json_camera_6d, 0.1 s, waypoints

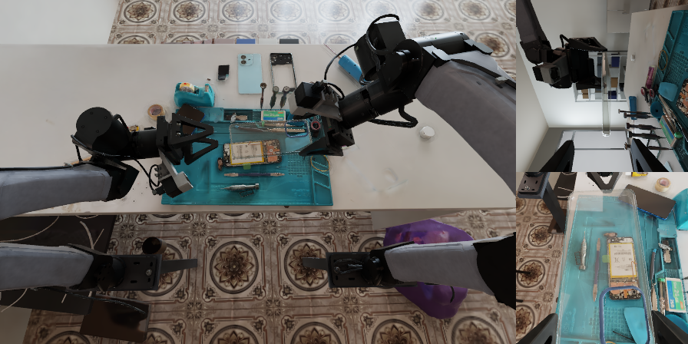R 91 -78 477, -72 30 63, -8 -94 35, 80. L -100 -69 476, 99 -10 5, -1 34 94, 53. Camera 607, 1 -34 -94
{"right": {"position": [0.091, -0.078, 0.477], "rotation": [-0.694, -0.196, -0.693, -0.080, -0.935, 0.345], "gripper": 0.080}, "left": {"position": [-0.100, -0.069, 0.476], "rotation": [0.113, 0.936, -0.334, -0.012, 0.337, 0.941], "gripper": 0.053}}

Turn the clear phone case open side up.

{"right": {"position": [0.091, -0.078, 0.477], "rotation": [-0.702, -0.191, -0.687, -0.086, -0.933, 0.348], "gripper": 0.073}, "left": {"position": [-0.098, -0.062, 0.477], "rotation": [0.093, 0.937, -0.336, -0.011, 0.338, 0.941], "gripper": 0.052}}
